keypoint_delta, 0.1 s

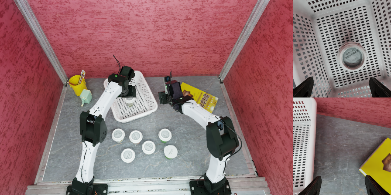R 128 849 618, -17 66 73, 96 -5 26, 67. L -119 857 611, -5 94 35, 99 1 11, 87. Camera 1001, 1 82 57, 100 -1 0

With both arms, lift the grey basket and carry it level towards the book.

R467498520503518474488521480 L463501498473491530494491504
